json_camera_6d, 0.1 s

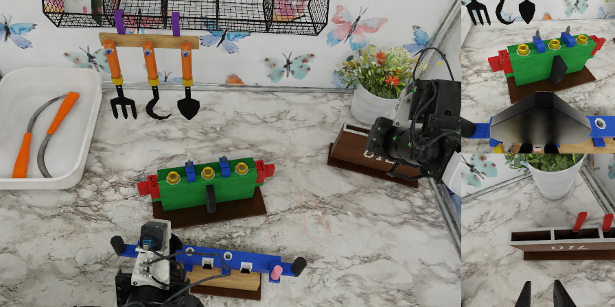R 302 -28 702, 2 -11 99, 94 35 2, 23. L -101 165 564, 9 -42 90, 99 13 -4, 12. Camera 698, 6 -59 -80
{"right": {"position": [0.302, -0.028, 0.702], "rotation": [0.351, -0.930, -0.111, 0.936, 0.351, 0.018], "gripper": 0.023}, "left": {"position": [-0.101, 0.165, 0.564], "rotation": [0.096, -0.898, -0.430, 0.991, 0.125, -0.041], "gripper": 0.012}}

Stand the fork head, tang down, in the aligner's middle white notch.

{"right": {"position": [0.329, -0.045, 0.705], "rotation": [0.272, -0.916, -0.295, 0.953, 0.299, -0.050], "gripper": 0.024}, "left": {"position": [-0.106, 0.162, 0.565], "rotation": [0.097, -0.887, -0.451, 0.994, 0.110, -0.004], "gripper": 0.000}}
